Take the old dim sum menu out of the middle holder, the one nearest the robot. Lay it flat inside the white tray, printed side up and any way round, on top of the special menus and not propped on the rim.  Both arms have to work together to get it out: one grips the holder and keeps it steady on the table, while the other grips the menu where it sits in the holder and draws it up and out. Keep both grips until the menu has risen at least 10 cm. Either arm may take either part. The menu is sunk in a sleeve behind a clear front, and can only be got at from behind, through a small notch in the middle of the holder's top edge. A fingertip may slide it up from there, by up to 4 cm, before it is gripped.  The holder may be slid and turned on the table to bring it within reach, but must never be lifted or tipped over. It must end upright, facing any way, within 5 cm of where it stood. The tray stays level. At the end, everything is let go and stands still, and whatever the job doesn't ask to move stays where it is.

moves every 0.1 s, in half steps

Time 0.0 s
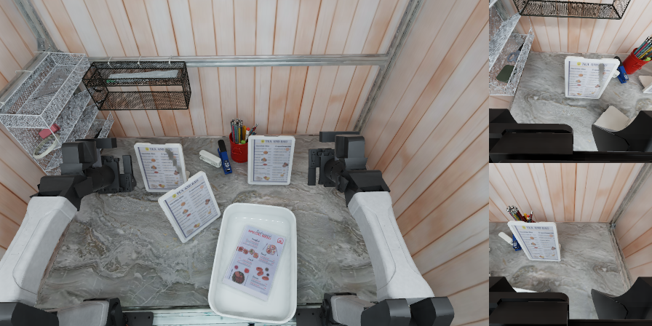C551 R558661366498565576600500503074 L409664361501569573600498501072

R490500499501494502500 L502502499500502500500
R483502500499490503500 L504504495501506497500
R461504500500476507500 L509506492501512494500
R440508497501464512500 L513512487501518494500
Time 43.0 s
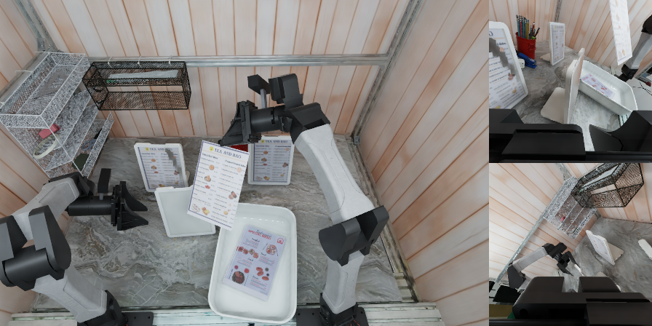C551 R485626366408535518539570560000 L423687346591535523535467412063

R552550463480522475500 L458466499509468506500
R545540467485518478500 L466472499511474505500
R550546466482520476500 L469470504512478504500
R551552468480522475500 L478474507512484504500
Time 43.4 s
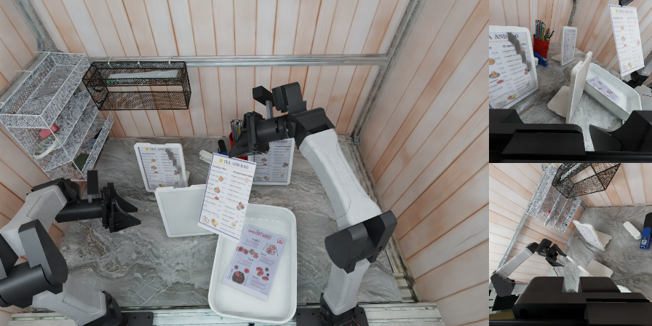C551 R490635363414547521551571548000 L418684345586537534547466418063

R545546467484518477500 L484480506512488504500
R549552465482520476500 L491482504512492504500
R551556465480522475500 L494482506514496503500
R545548467483520478500 L497484507516498502500
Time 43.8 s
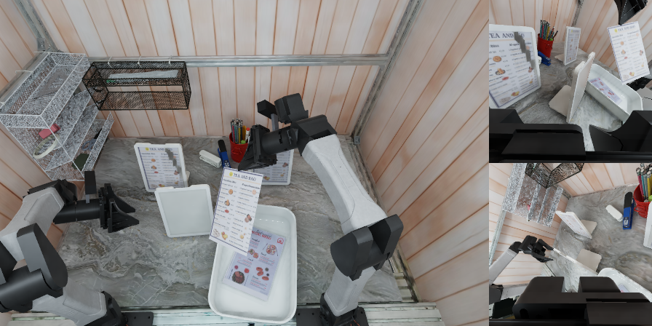C551 R496644359422559521563570535000 L417684344585538536550465420063

R547552466482522476500 L498484508516498502500
R547556466480522475500 L498484508516498502500
R544546468484520480500 L498484508516498502500
R545550467480522477500 L500484507516500502500
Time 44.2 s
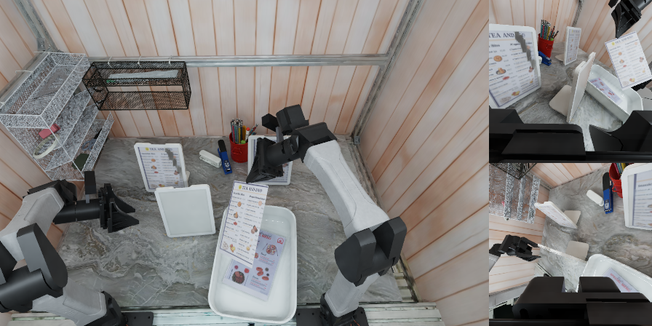C551 R502654356431570519572566522000 L417684344585538537550465421063

R549556465479526476500 L500484507516500502500
R541546468483522478500 L500484507517500503500
R543552464482524476500 L500484507517500503500
R545554463480526475500 L500484507516500502500
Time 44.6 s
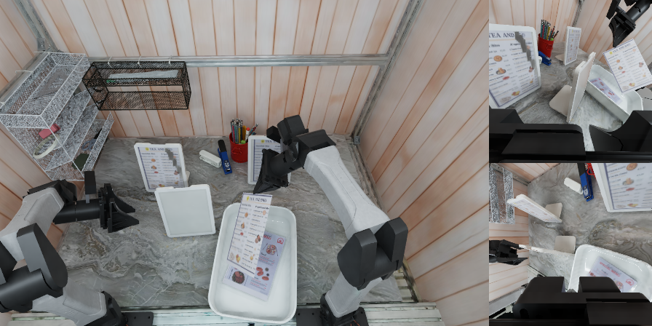C551 R507663352441579516581559507000 L417684344585538537550465421063

R538542467484522480500 L500484507516500502500
R539544464482524476500 L500484507516500502500
R539548464480524475500 L500484507517500503500
R533540466485520478500 L500484507516500502500
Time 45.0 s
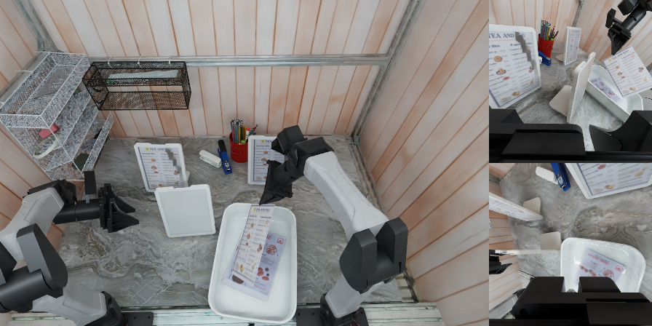C551 R512672347451587512586550492000 L417684344585538537550466420063

R533538463483520478500 L500484507516500502500
R530532465485520478500 L500486507513500501500
R525528466488518482500 L500486507513500501500
R525530469488516482500 L500486507513500501500
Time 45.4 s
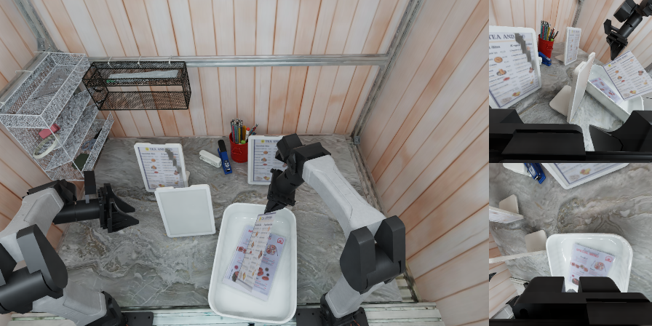C551 R515678344460591507589540480000 L417684344585538537550466420063

R521524474489514483500 L500486507513500501500
R517516482494512487500 L500486507513500501500
R510508491500508493500 L499488506513500501500
R505502497505504497500 L501490504510500501500
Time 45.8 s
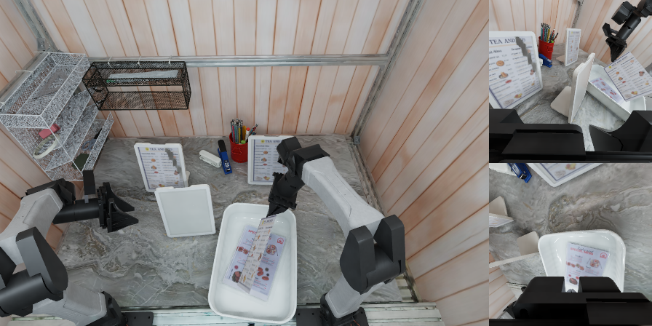C551 R517680343464593505590536474000 L416683345584539538551469419063

R501496502507502500500 L501494504506500498500
R497494507510502501500 L502496503
R496492512511502502500 L502496503
R493490514514502503500 L502496503
R493490514514502503500 L502496503
R493490514514502503500 L502496503
R495490513514502503500 L502496503
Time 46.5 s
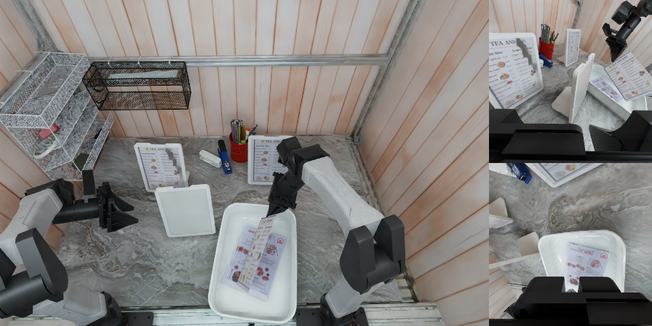C551 R517680343464593505590536474000 L416682345584538539551470419063

R496490512514500503500 L502496503
R495490511511500502500 L502498503
R495490511511500502500
R495490511511500502500
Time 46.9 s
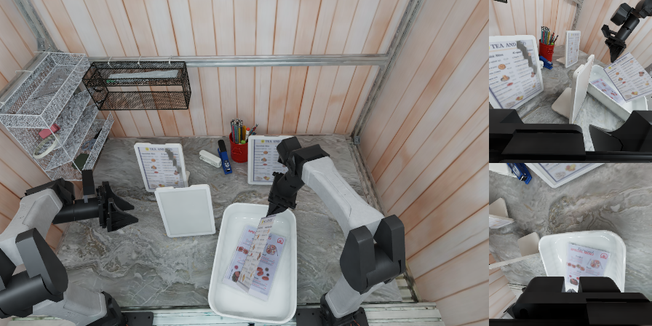C551 R517680343464593506589536474000 L416682345584537539551471419063

R495490511511500502500
R495490511513500501500
R495490511511500502500
R495490511511500502500
R497490509511500502500
R497490509511500502500
R497490509511500502500
R497490509511500502500
R497490509511500502500
R498490508511500502500
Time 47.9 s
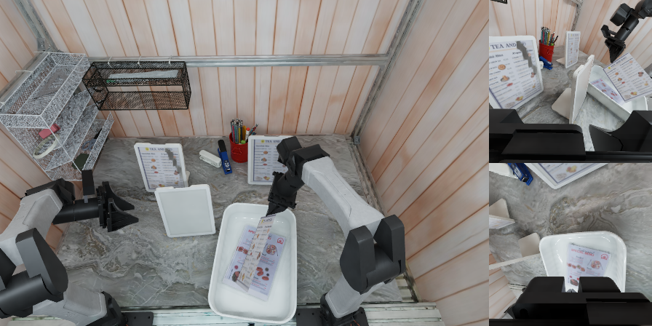C551 R517680344464593507589537474000 L417682345584537539550471419063

R497490507511500502500
R497492507508500502500
R499494503507500500500
R499494503507500500500
R499494503507502500500
R499494503507502500500
R499494503507502500500
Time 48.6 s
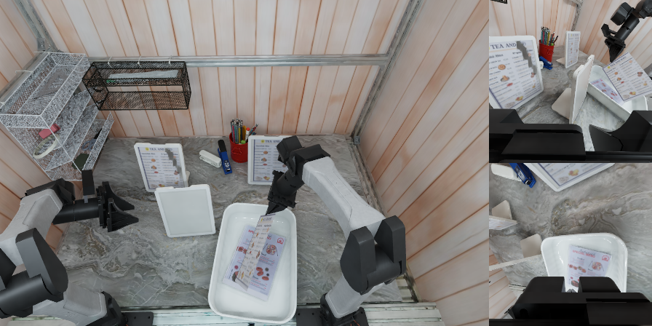C551 R516679345463593508589538474000 L417682345584537539550471419063

R501494502506500501500
R501496502
hold
hold
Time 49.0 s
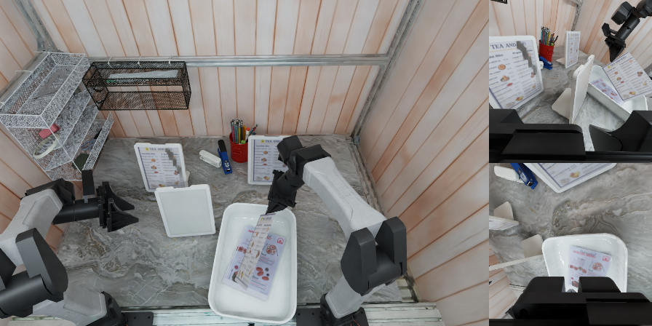C551 R516679345463592509589538475000 L417682345584537539550471419063

hold
R495506503502500496500
R490512509500500493500
R481530511493498486500
R470546513488498482500
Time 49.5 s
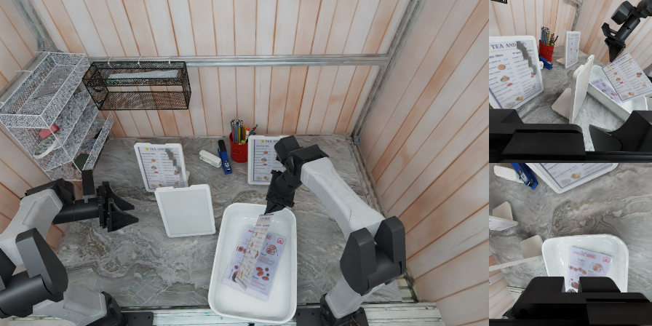C551 R515680345465593509590536476000 L417682345584537539550471419063

R464560529490498482500
R465568538494500484500
R478570539497502488500
R484570537498502494500
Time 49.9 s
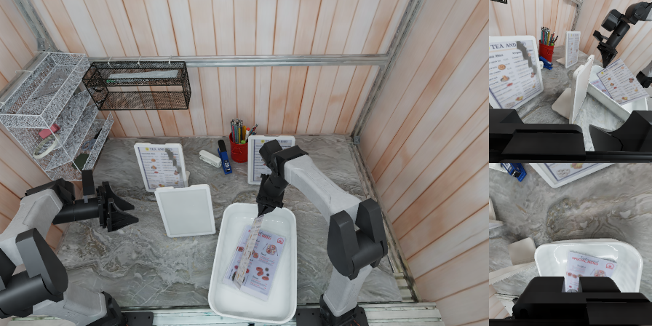C551 R510689348472596504593528476000 L417682345584537539550471419063

R487568535499502496514
R488570532499502496506
R491566518499502496515
R491558504501502497506
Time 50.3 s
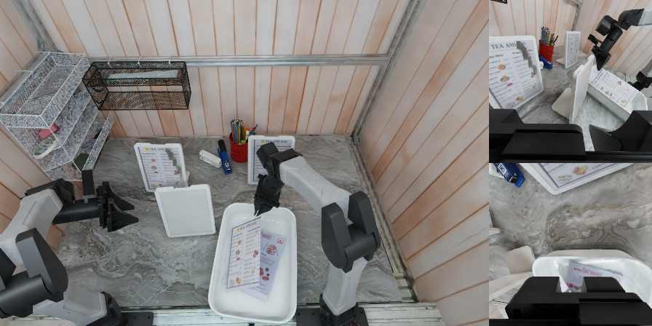C551 R509696352472596507593529476012 L417682345584537539550471419063

R496546486501502494533
R498536475503502493521
R509524474508502487526
R522514475516504484511
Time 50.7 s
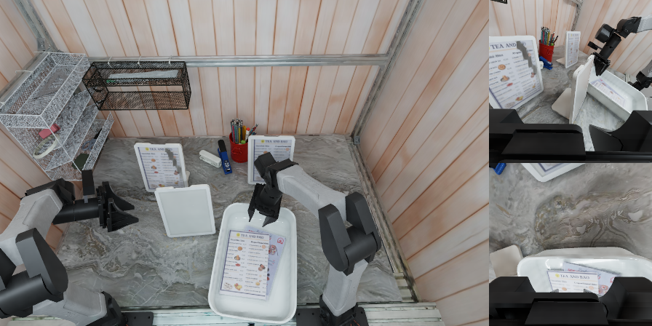C551 R510702348477597507594524475050 L417682345584537539550471419063

R535514488519500482513
R547522495518496481500
R549534501512492482506
R549540501509486484500
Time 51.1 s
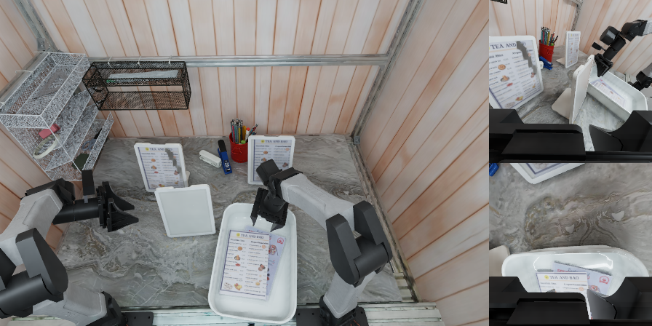C551 R515705345484598513596519478058 L417682345584537539550471419063

R536530500507486488500
R533524499502488489500
R529518500501490490500
R528518495498490489500
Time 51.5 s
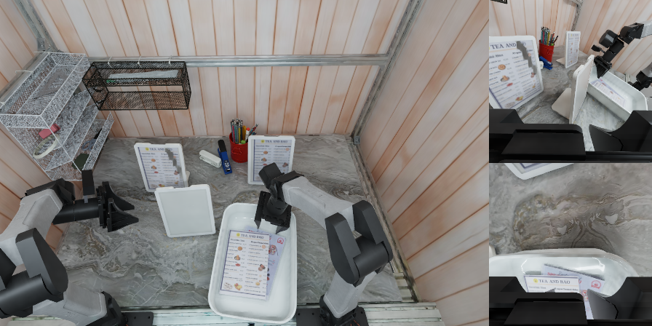C551 R519708345487598513597515481059 L417682345584537539550471419063

R529520490497492488500
R528522488495492489500
R528520484493492486500
R528516484493492486500
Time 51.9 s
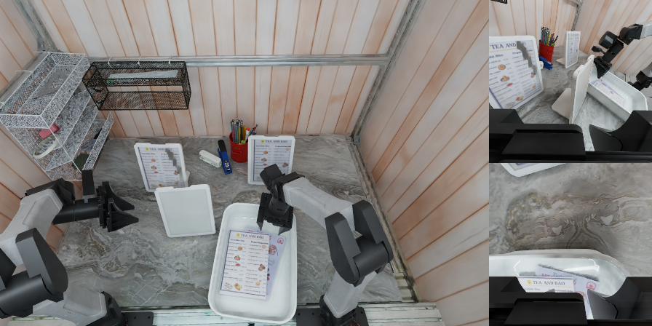C551 R521709345490599513598512483059 L417682345584537539550471419063

R523514484491494487500
R519510482491496490500
R515508480492498491500
R515508480491498494500
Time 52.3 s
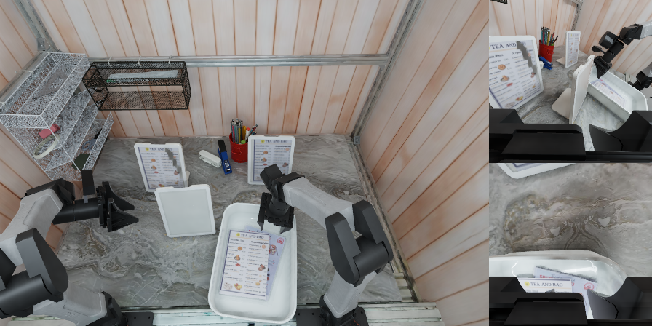C551 R522710345492599514598510483059 L417682345584537539550471419063

R515508480491498494500
R514508478491498494500
R514508478491498494500
R514508478491498494500
R513506479491498494500
R514506481491498494500
R512506482491498494500
R510506483494498494500
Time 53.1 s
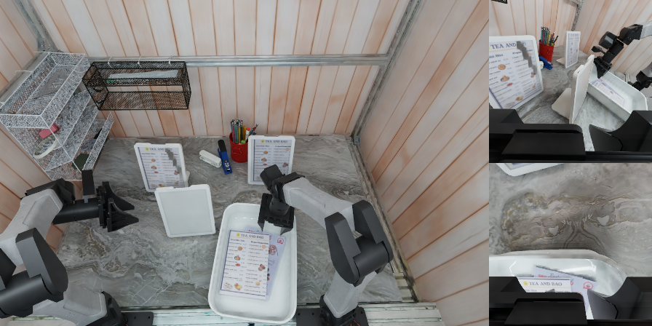C551 R522710344493599513598509483059 L417682345584537539550471419063

R510506483494498494500
R512506485494498494500
R510504486494498494500
R510504486492498496500
R508504487492498496500
R508504487493498497500
R508504487493496497500
R508504487495496496500
R508504487495498496500
R508504487493498497500
R508504487493496497500
R508504487495496496500
R508504487495498496500
R507478478492498496500
R504454471491500497500
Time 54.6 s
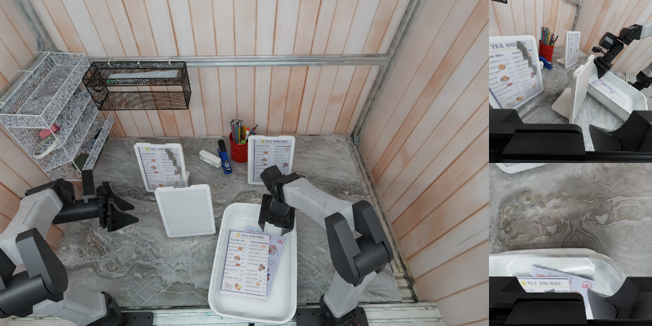C551 R523710343494599511598508483059 L417682345584537539550471419063

R498422465493500500500
R489396469497500507500
R482372469504500514500
R480362463507502517500
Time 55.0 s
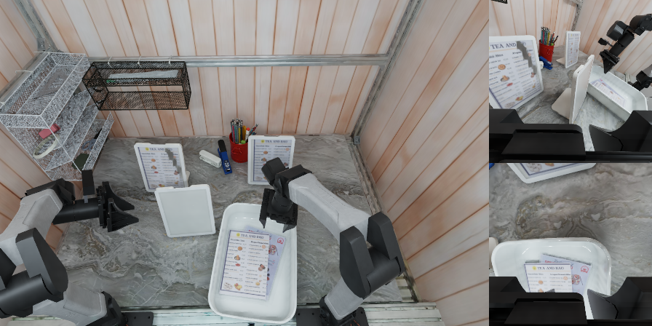C551 R523695341491598515598511483059 L417682345584537539550471419063

R480360456506502520500
R478362452505502521500
R481392455501502519500
R485420460497502514500
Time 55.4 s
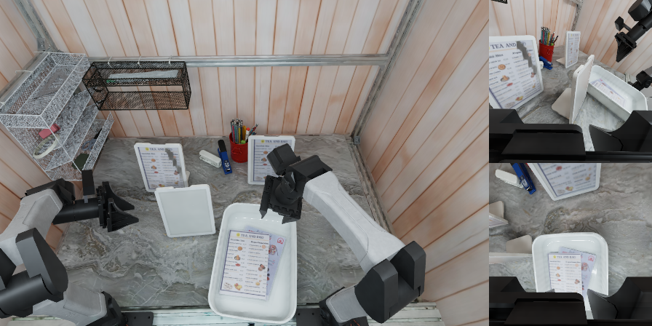C551 R520674338481595525596523484059 L417682345584537539550471419063

R493464471493500507500
R493490483491500501500
R494502494493498500500
R493506500
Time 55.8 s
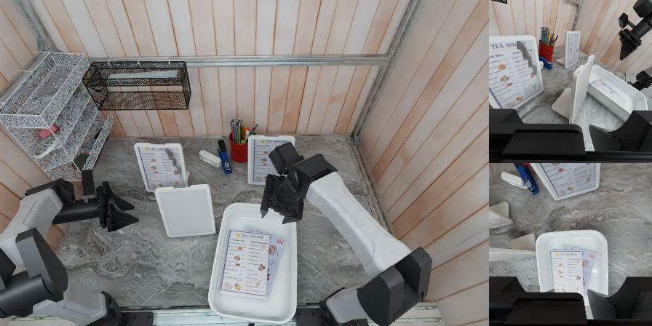C551 R520672337480595525596524484059 L417682345584537539550471419063

R493510504
R494514509497498499500
R494514509
R491514508
R491514508
R493514507
R494514509
R493514507
R493514507
R493514507
R494514509
R493514507
R493512507
R493510504
R494510506
R496510505
R496510505
R493510504
R493510504
R493510504
R496510505
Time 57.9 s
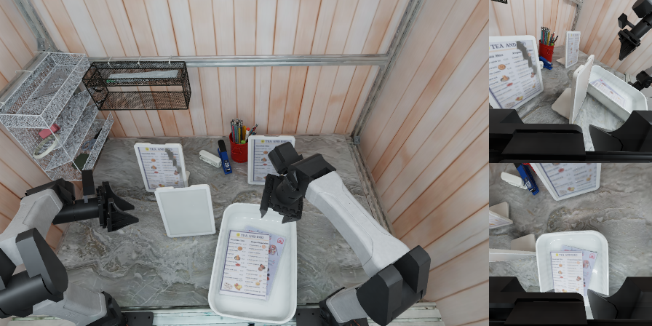C551 R520673337480595525596524484059 L417682345584537539550471419063

R496510505
R495508503
R496506501
R497506502
R497506502
R497506502
R497506502
R497506502
R497506502
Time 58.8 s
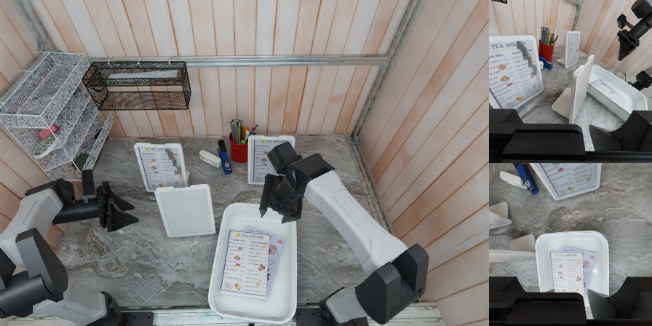C551 R519673337481595524596524484059 L417682345584537539550471419063

R496504501
R497504499
hold
hold
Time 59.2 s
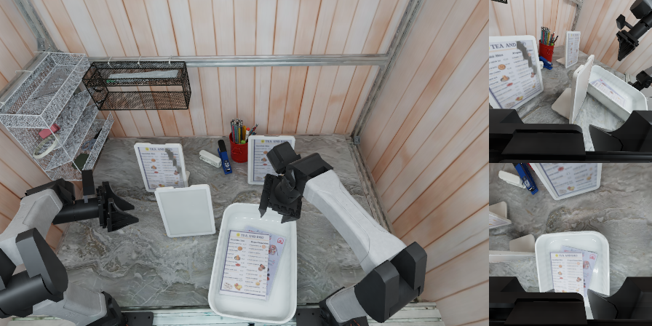C551 R519674338481595524596523484059 L417682345584537539550471419063

hold
hold
hold
hold
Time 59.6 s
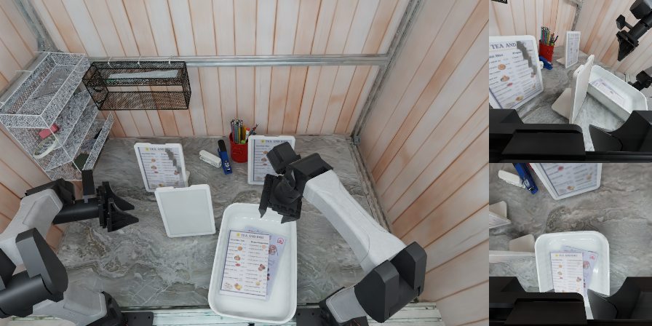C551 R519674338481595524596523484059 L417682345584537539550471419063

hold
hold
hold
hold
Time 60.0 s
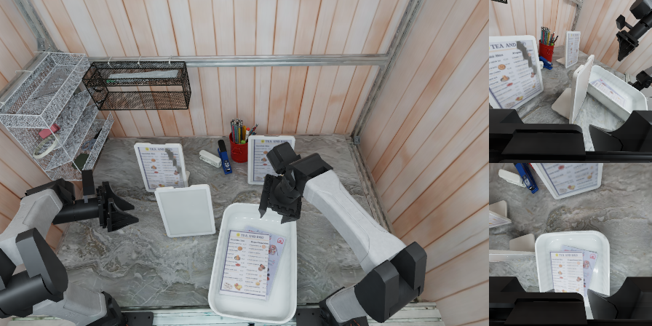C551 R519674338480595523596524484059 L417682345584537539550471419063

hold
hold
hold
hold
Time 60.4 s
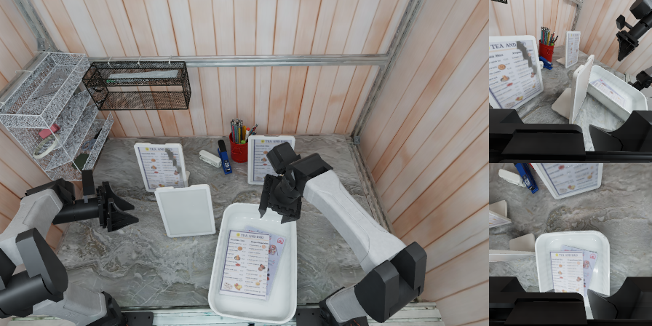C551 R519674338480595523596524484059 L417682345584537539550471419063

done
